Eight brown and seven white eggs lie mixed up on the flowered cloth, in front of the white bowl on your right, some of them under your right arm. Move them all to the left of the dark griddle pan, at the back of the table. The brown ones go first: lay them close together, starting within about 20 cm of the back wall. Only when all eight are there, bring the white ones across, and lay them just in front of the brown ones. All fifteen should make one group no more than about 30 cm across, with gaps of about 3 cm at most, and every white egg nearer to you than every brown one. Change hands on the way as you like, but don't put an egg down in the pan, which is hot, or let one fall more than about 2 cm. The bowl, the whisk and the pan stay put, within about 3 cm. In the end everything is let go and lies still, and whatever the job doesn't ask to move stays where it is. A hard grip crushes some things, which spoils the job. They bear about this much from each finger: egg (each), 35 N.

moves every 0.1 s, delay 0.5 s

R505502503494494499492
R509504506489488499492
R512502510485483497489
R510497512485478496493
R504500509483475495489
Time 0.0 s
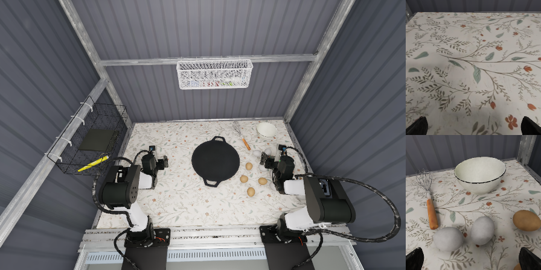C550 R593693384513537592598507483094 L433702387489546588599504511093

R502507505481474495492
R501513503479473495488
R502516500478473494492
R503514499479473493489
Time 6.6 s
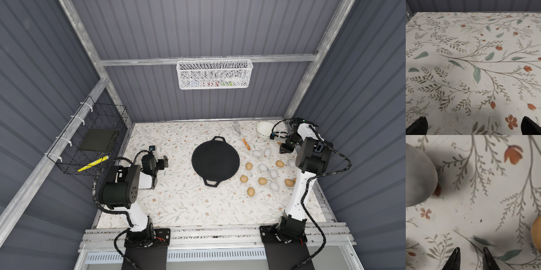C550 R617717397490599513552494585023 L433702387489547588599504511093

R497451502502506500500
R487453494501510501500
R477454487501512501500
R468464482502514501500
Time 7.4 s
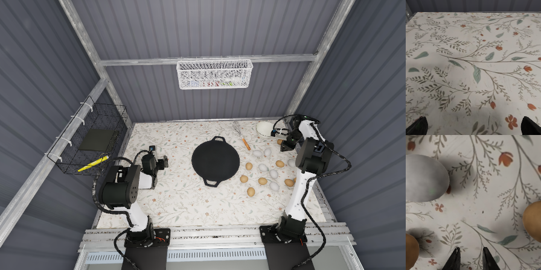C550 R615709396490599511557496582023 L433702387489547588599504511093

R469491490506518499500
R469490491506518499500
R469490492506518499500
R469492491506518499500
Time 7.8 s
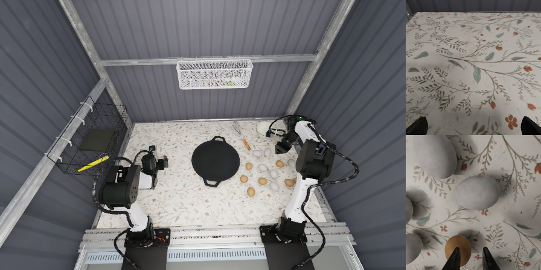C550 R602703386489599508566501575023 L433702387489547588599504511093

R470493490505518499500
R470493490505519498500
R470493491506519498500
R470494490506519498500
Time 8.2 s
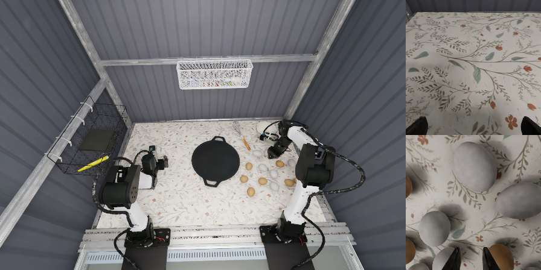C550 R590703379490599508576502565023 L433702387489547588599504511093

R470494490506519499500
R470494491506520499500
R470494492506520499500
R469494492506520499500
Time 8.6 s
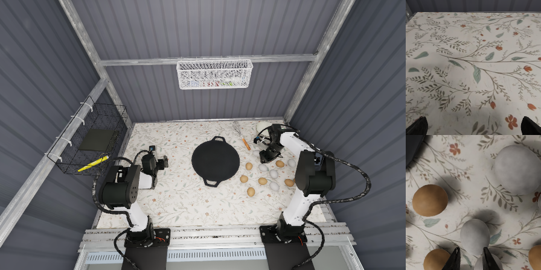C550 R578704372491599509584503553023 L433702387489547588599504511093

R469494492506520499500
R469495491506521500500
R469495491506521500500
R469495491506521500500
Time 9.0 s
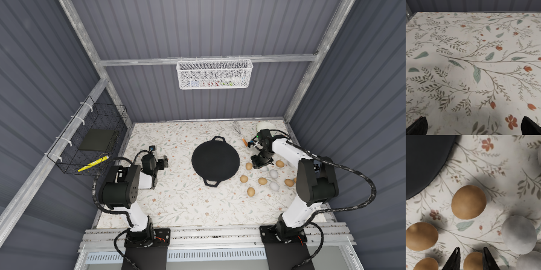C550 R567704365494599509591502541023 L433702387489547588599504511093

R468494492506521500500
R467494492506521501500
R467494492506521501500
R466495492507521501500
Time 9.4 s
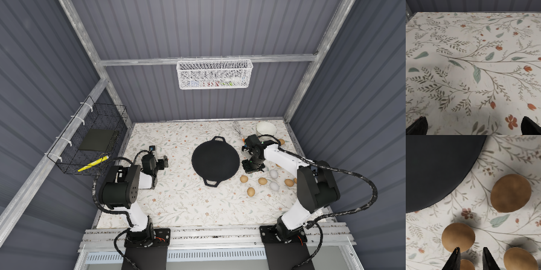C550 R557704359496599510595500530023 L433702387489547588599504511093

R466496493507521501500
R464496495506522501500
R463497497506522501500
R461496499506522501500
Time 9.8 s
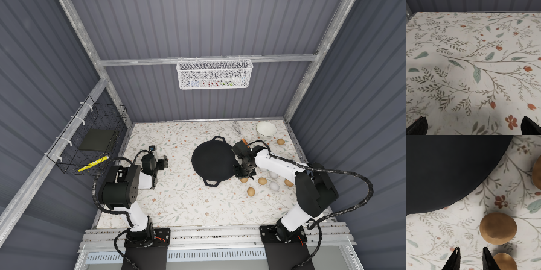C550 R544705351499600509599500514023 L433702387489547588599504511093

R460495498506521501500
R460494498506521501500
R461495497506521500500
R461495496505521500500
